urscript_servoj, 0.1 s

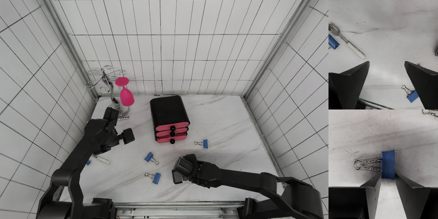R joints 62 90 45 -30 18 49, 186 -66 32, 40 8 -91, 18 -98 0, 21. L joints -4 82 65 -63 -3 -27, 279 292 136, 19 4 -98, 39 -92 4, 67. Camera -41 58 802, 64 0 -77, 0 -100 0
servoj([1.0877, 1.5634, 0.7844, -0.5210, 0.3215, 0.8589]) # right
rq_move(192) # right
servoj([-0.0679, 1.4346, 1.1414, -1.0923, -0.0552, -0.4744]) # left
rq_move(57) # left

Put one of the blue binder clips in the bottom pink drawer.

servoj([1.0883, 1.5442, 0.7966, -0.5450, 0.3208, 0.8582]) # right
rq_move(222) # right
rq_move(54) # left
